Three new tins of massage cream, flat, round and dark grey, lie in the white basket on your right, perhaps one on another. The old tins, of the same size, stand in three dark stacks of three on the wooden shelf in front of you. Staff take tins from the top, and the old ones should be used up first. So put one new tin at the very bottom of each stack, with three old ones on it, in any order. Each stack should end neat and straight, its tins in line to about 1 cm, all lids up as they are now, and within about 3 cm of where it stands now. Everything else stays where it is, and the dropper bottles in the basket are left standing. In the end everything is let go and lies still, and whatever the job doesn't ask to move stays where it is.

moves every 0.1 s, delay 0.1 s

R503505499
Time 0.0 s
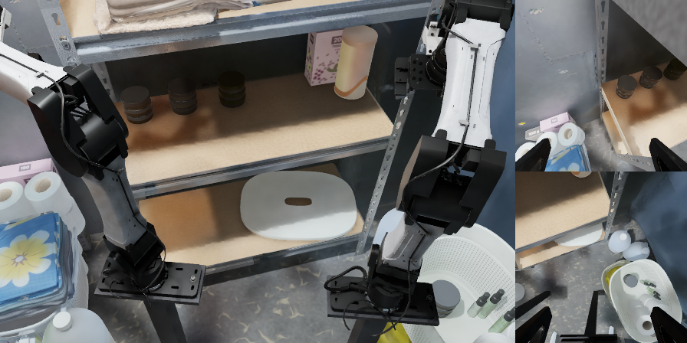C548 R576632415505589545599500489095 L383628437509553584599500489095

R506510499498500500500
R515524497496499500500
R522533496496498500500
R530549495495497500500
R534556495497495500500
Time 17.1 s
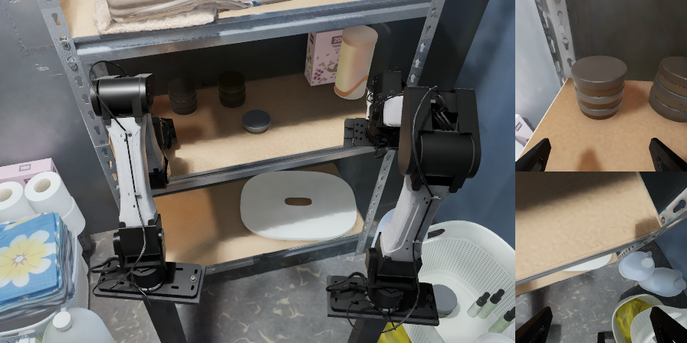C548 R570693443504584554600501490093 L423696473468521592594499533095

R542534474502492500500 L482515538
R544536473504491500500 L483514534
R543537474505490499500 L485513529
R541540474506491499500 L488509523
R539541472507492499500 L489507520
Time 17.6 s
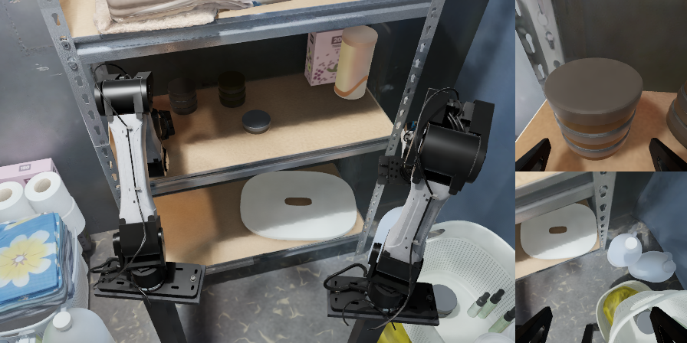C548 R591710426505585553599502488093 L418701486467520592594499534095

R538539470508494499500 L491506516
R539536470509495498500 L492508513
R538533469510497498500 L492508509498501500495
R538533468510498497500 L492508507498501499495
R536533467510499497500 L494508504498500499491
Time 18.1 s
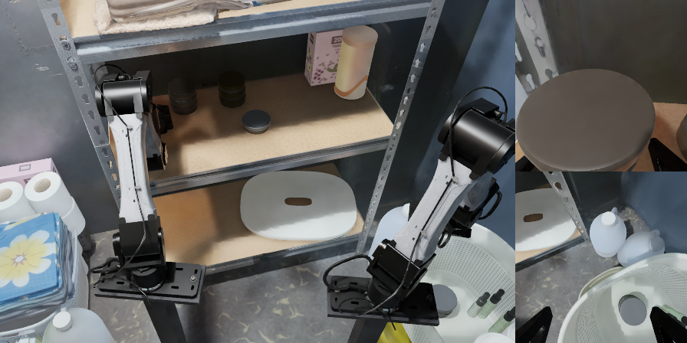C548 R609727407509583555598503479093 L417701492468518593594499533091

R535534466509499497500 L496509503497500499494
R533538468508499496500 L497509501497500499492
R534541472508499495500 L497509501497501499495
R524546481507498496500 L497509501498501499493
R515549489506496497500 L497509501497501499495
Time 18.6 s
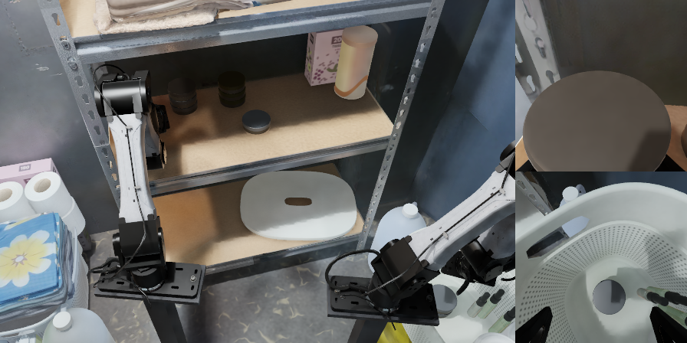C548 R624745389518580557595502468093 L416701492467518593594499533080

R504542499506495498500 L498509501498501499488
R497534505505494499500 L499509500497500499489
R494523507505495499500 L499505499497500499467
R493517507504495500500 L499501498497500499468
R492513506504496501500 L500494496497500499468
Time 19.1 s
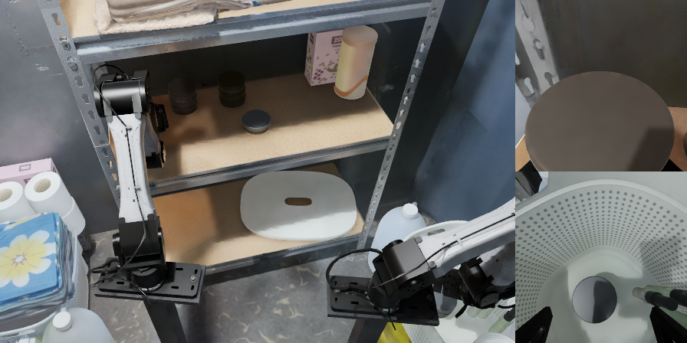C548 R627759387520578559595499469093 L416701493468518593594499533079

R490510506503496502500 L500488495
R488508505503496503500 L503482489
R487506505503496504500 L506477482
R487506504503496504500 L509472475
R486506504503496505500 L511466472503499501490
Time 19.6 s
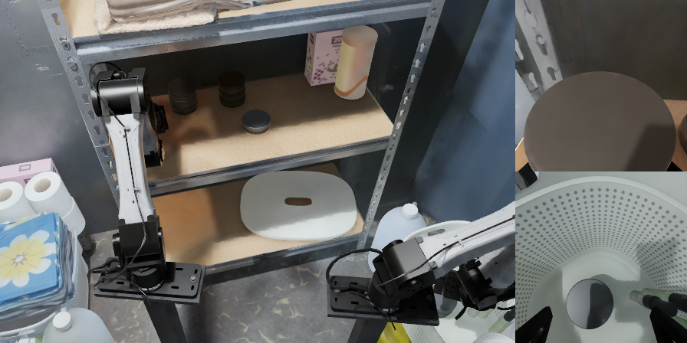C548 R628760388521577560595497469093 L417700488469525592595499532079

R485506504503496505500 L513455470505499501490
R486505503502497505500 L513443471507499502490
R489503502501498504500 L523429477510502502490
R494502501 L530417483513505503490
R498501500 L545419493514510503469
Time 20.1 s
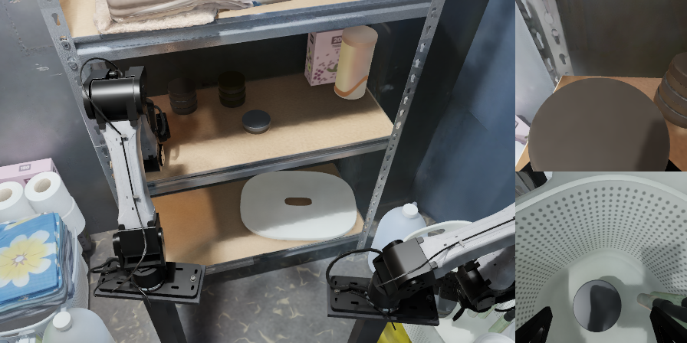C548 R625761389517576562596501472093 L424690475473530592596500528049

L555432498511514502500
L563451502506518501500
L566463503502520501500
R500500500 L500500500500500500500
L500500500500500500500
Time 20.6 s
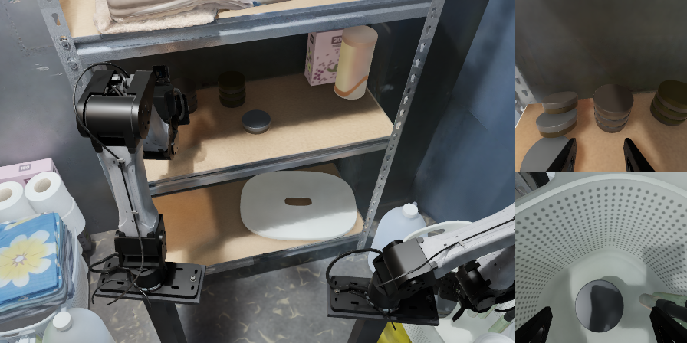C548 R625761389516576562596502472093 L446676474494526596600498507046

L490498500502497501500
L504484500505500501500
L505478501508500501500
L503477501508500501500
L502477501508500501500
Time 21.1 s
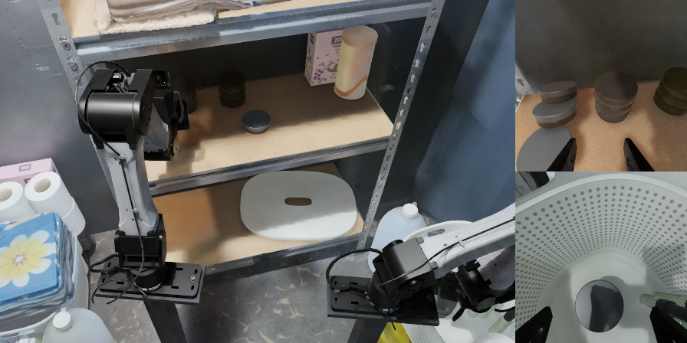C548 R625761389516576562596502472093 L442682474490531595599499511046

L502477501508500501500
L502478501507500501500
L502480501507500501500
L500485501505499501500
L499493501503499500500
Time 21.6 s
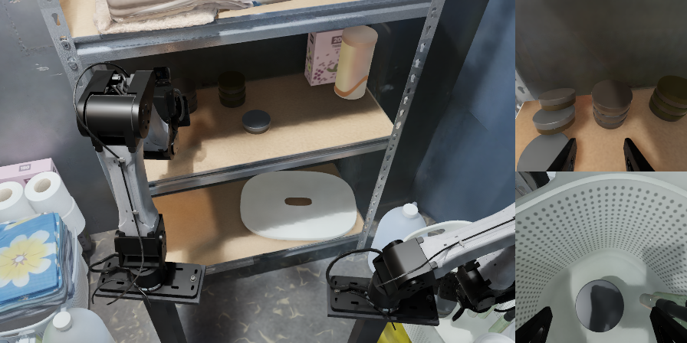C548 R625761389516576562596502472094 L443676474491525596600498509046

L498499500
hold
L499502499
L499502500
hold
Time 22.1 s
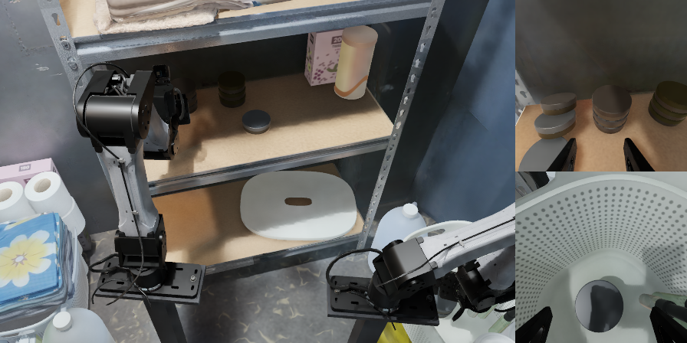C548 R625761389517576562596502472094 L443676474491524597599498510046

hold
hold
L496504497500497500540
L492508494500494500540
L482518486500485500531
L474527480500478500510
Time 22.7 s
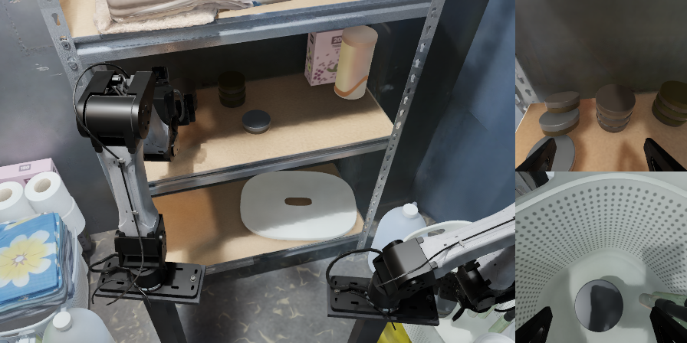C548 R625761388517577562596502472094 L441677473485523596599499515089

L470533477500474499506
L468531476501473499500
L472519481503477499500
L477511485504481500500
L484506490504486500500
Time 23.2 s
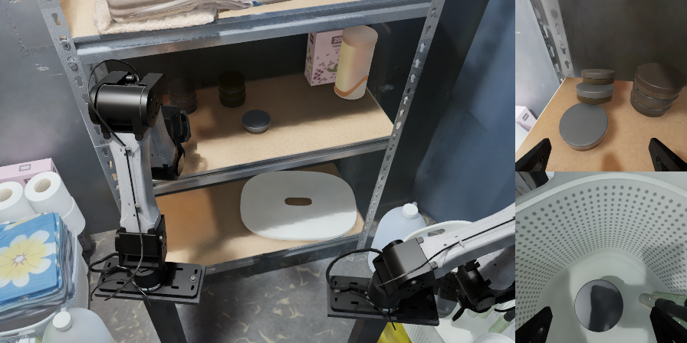C548 R625761388517577562596502472094 L431688465459525588591500542094

L489507492503490499500
L493507494501494499500
L496506496500496499500
L498507497
L499508498
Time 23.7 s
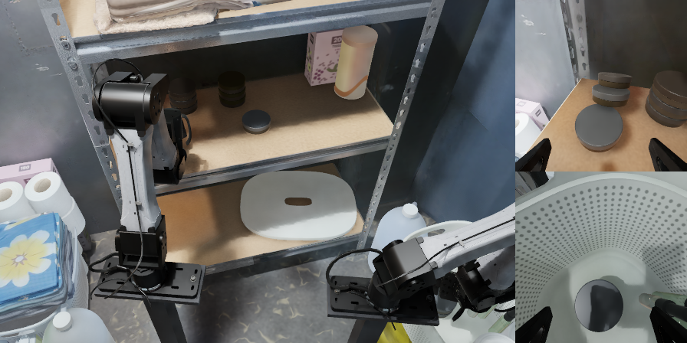C548 R625761388517577562596502472094 L428687463452521585587498549094

L500508498
L500509498
L501508499
L500505499
L500503499
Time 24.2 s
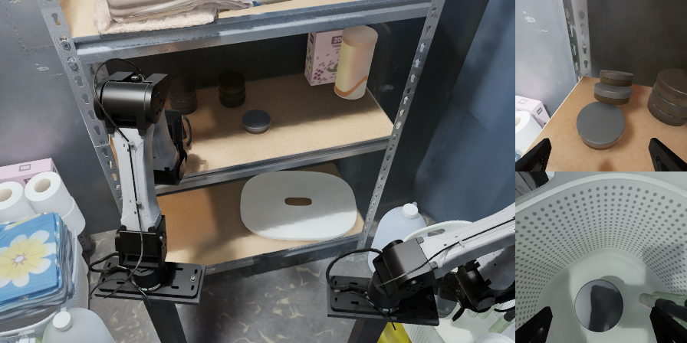C548 R625761389517577562596502472094 L428689463452522585587498550094

hold
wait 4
L498504503
L497507506498501500500
L492515514497502499500
L489519523497502498500
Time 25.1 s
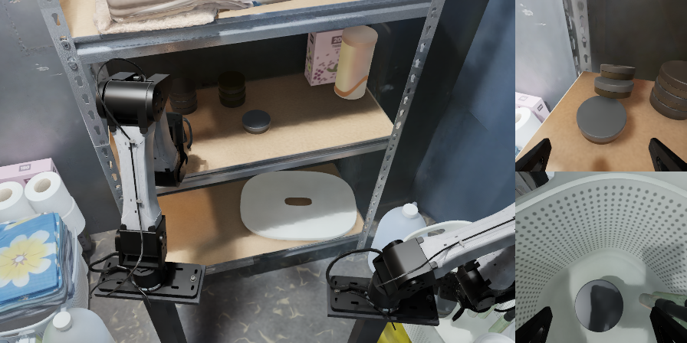C548 R625761389517577562596502472094 L428692463452525584587500550094

L486521528497503498500
L488521528497504498500
L491515525498504498500
L492511523499504499500
L494507519499503499500
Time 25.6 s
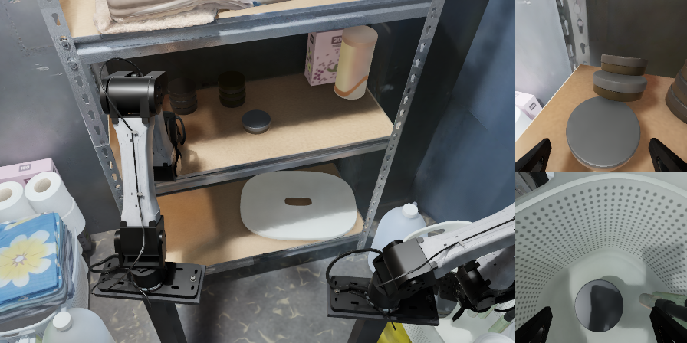C548 R625761389517577562596502472094 L423700472453528584587498550094

L494506516499503500500
L495504514499503500495
L496503512498502500495
L497502509498502501492
L499501507498502501494
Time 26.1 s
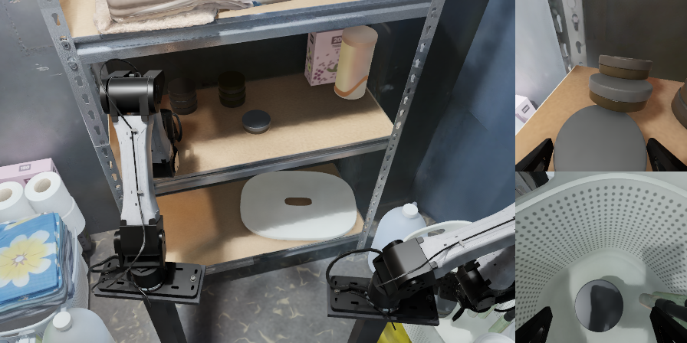C548 R625761389517577562596502472094 L421702476454529584587497549088

L499501505498502501493
L499502504498502501495
L499501505499502501493
L499501505499502501495
L499501504499502501488
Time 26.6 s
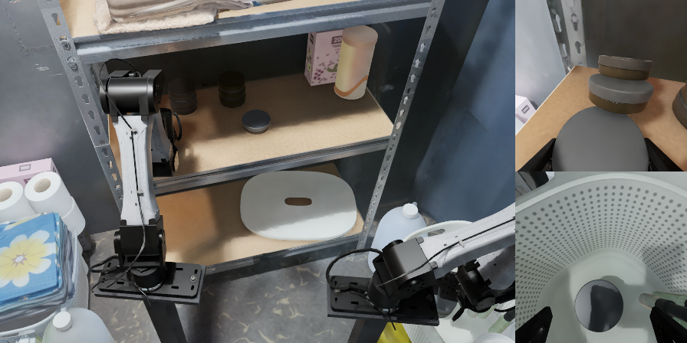C548 R625761389517577562596502472094 L421702476454529584587498549079

L500501503499501501489
L502501498499501500467
L504500494499500500468
L507499488499500500468
L510497483
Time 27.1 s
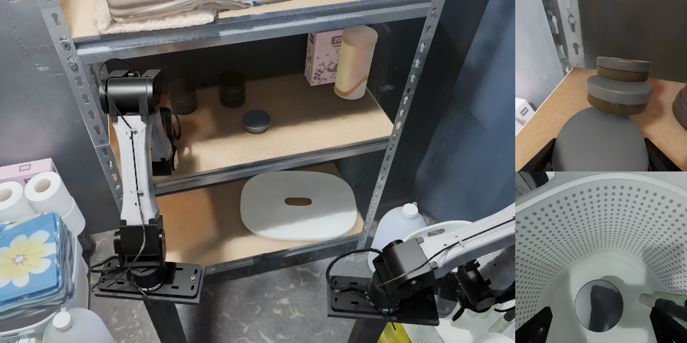C548 R625761389517577562596502472094 L421702477454529584588499548079

L512492478
L514487476
L513478478
L511469481
L516460488503502500490
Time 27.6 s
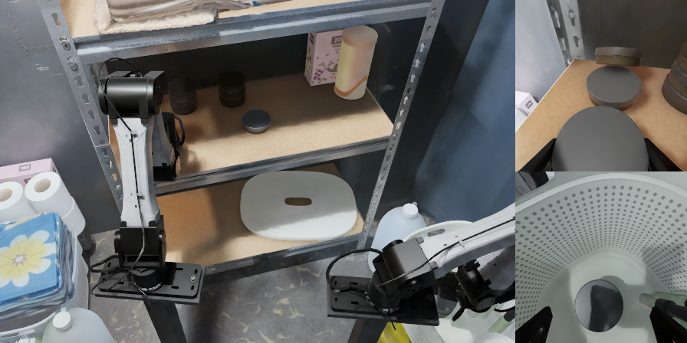C548 R625761389517577562596502472094 L425699469457532584589501546079

L522456493504505500490
L535457498503511499490
L544460501501515499490
L554463504500521500490
L559466507499524500490
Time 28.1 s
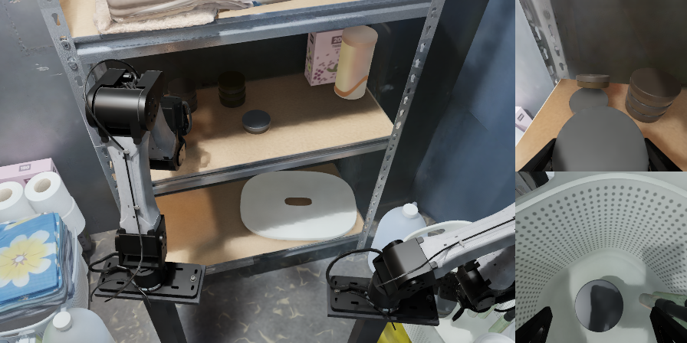C548 R625761389517577562596502472094 L438683469470529591595499532079

L563468511499526500490
L566467515500527500490
L569470517501528500490
L570475517502529500490
L571481517502529499490
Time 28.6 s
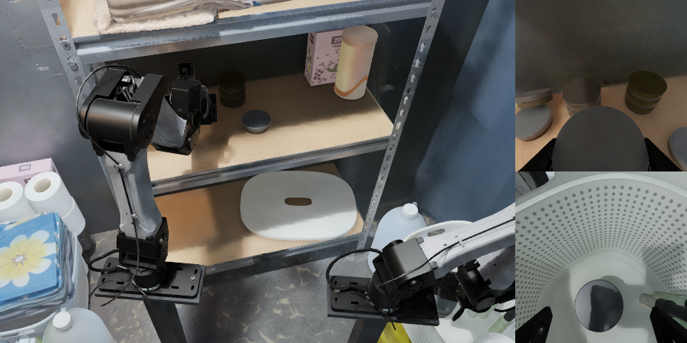C548 R625761389517577562596502472094 L463675474501531595600500499079

L572488518502529499490
L573499518501530499490
L573505517501530500490
L564515514502527499490
L556520511503524499490
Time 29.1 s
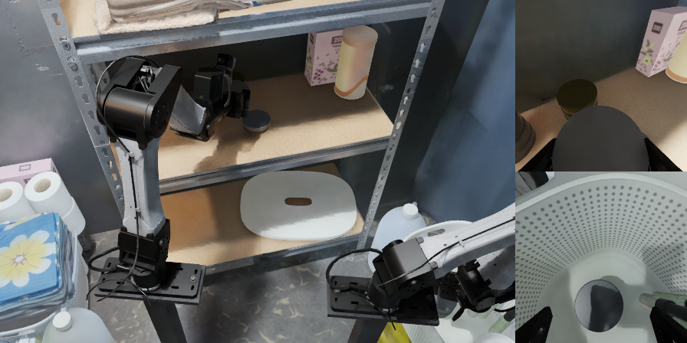C548 R625761389517577562596502472094 L489678481534534588593499464079

L539520505504517498490
L526512504507511497490
L517496504509507496490
L512486505510504496490
L510480505510503496490
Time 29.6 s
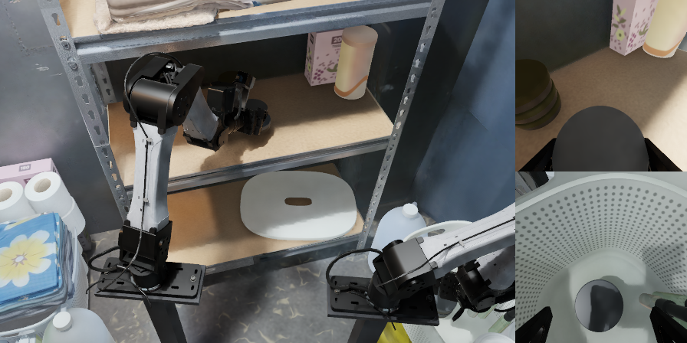C548 R625761389517577562596502472094 L496692481546538581587498451079

L508480504509502496490
L508482503507502497490
L507484503506501497490
L507485502506501498490
L506485503506501498490
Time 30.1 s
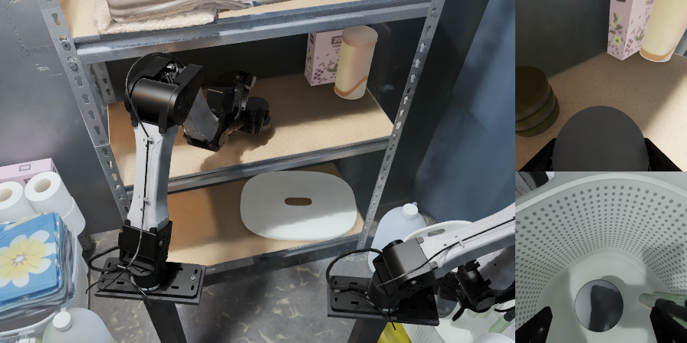C548 R625761389517577562596502472094 L497690482547535581587498451079

L506487502505501498490
L504490502504501498490
L502493501
L501495501
L500498500
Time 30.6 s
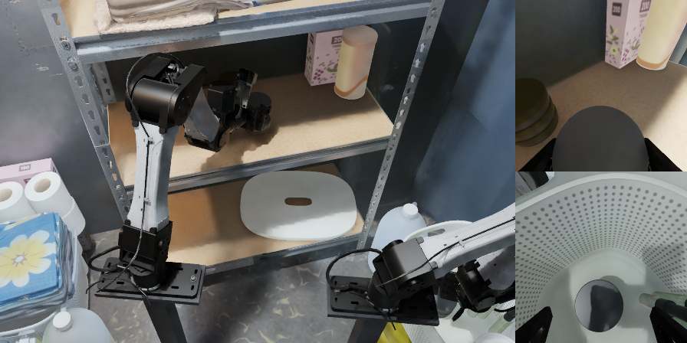C548 R625761389517577562596502472094 L499687482548530582586499450079

L500499500
hold
L500503499
L499506499
L499513497499500500490
L498521496
L498525495497500501490
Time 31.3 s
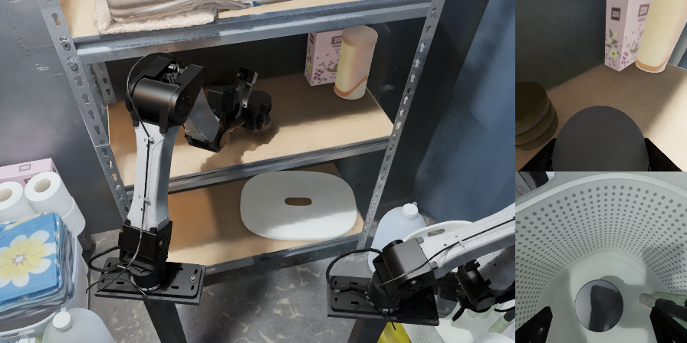C548 R625761389517577562596502472094 L499688483549528583586499449079

L498526494496500501490
L498522494497500501490
L498520494
L498519494
L498518494
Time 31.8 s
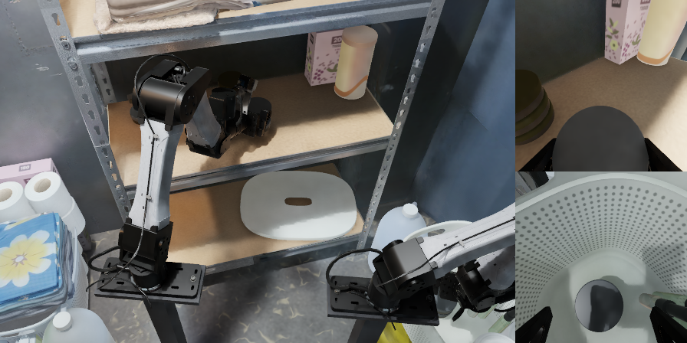C548 R625761389517577562596502472094 L499693483549529582586499449079

L498514494497500500490
L497512494497500500490
L497511494497500501505
L497511494497499501500
L497512494497499501507
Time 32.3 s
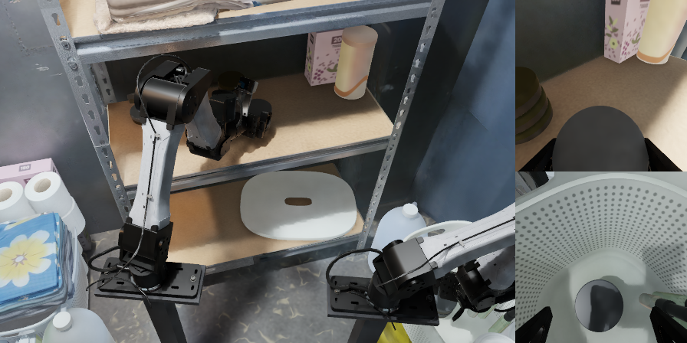C548 R625761389517577562596502472094 L499694483549529582586499449079

L497511495497499501500
L498508497
L498505499
L499504499499499500514
L499504499499500500507
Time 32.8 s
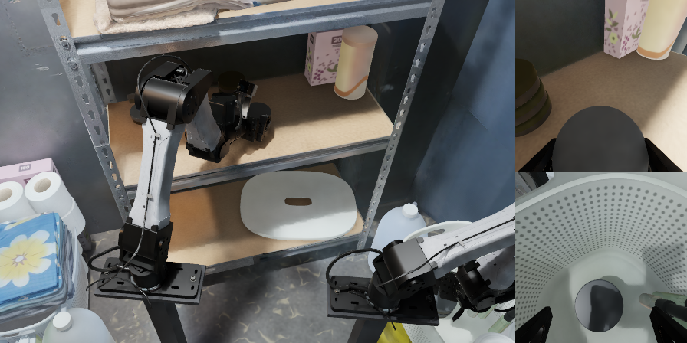C548 R625761389517577562596502472094 L499696481549530582586498449083

L499502499499500500512
L500499499499500500506
L499495499500500500505
L498490498
L495479496500499500500
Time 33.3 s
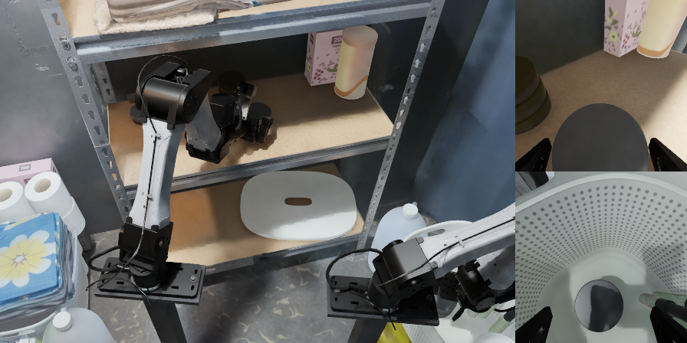C548 R625761389517577562596502472094 L498697481549531581586498449094

L493467494
L476453492504493498500
L460447491507487497500
L437462490506479497500
L422475493506473498500
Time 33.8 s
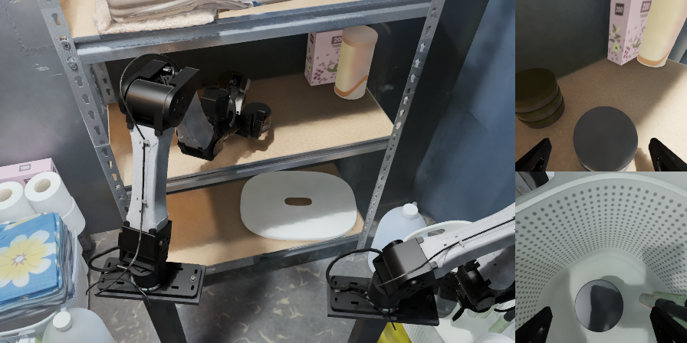C548 R625761389517577562596502472094 L489685476542528586590498456094

L415488495506470498500
L414493496506469499500
L415495496507469499500
L416496497507468500500
L419501496506469500500
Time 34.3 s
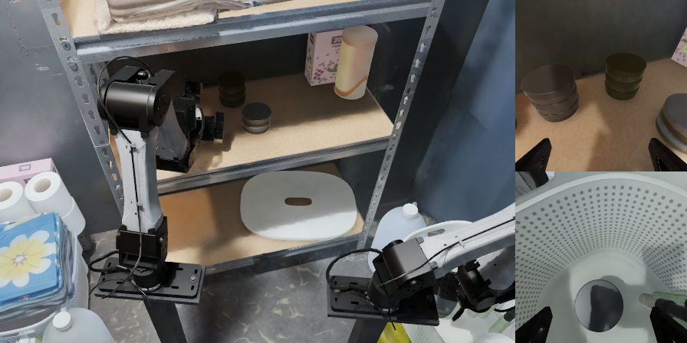C548 R625761389517577562596502472094 L456688474507527596600499493094

L421509494504470500500
L431509493503474500500
L441507494503478500500
L458501496503484501500
L469499498503488501500
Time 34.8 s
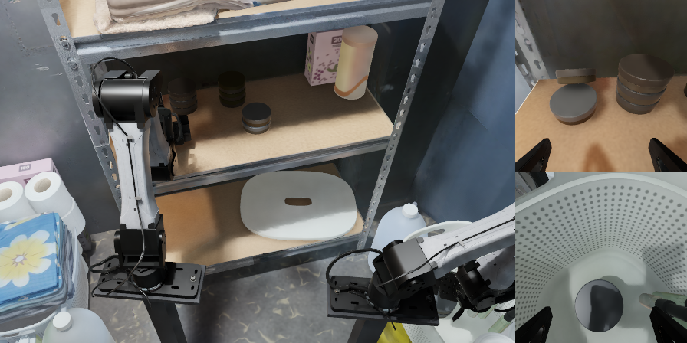C548 R625761389517577562596502472094 L432694472476526594597499525094

L479496500503491500500
L484495501503493500500
L488494502503495500500
L490494503502496500500
L492495503502497500500
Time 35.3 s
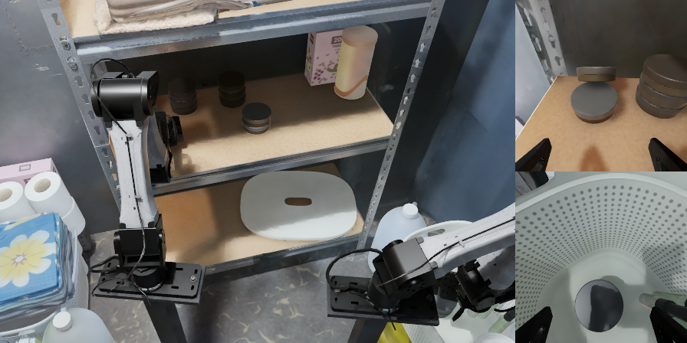C548 R625761389517577562596502472094 L428694471471526592595499531094

L493495503
L493495503
L493495504
L494495503
L497497502
L499499501
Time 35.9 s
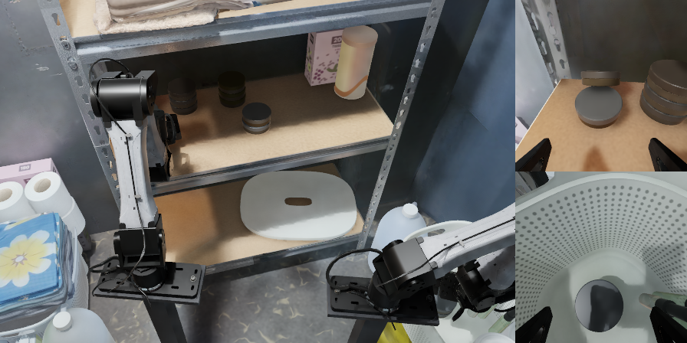C548 R625761389517577562596502472094 L426693472469524592595499533094

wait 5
L499502503
L497504506
L494510515
L491515522
L489518528
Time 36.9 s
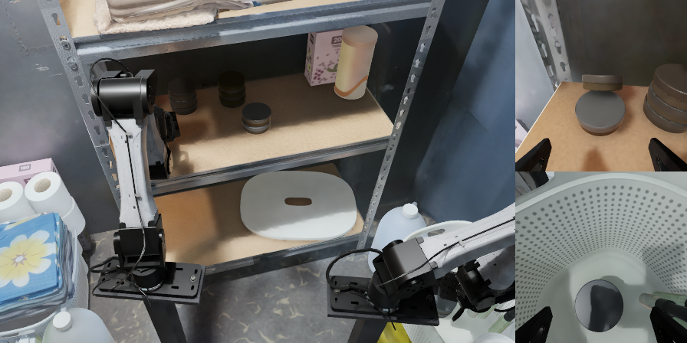C548 R625761389517577562596502472094 L424695477467523592594498534094

L489519530
L491518526498503501500
L494518523497503501500
L497516517496503500500
L499514515496503501500
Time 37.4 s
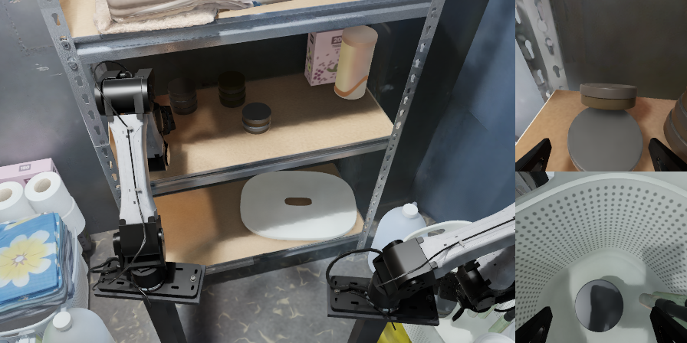C548 R625761389517577562596502472094 L419699488466521592593497536094

L500513511496503501500
L499513509496503501500
L500512507495503501496
L500510506496503501500
L502509504496503501491
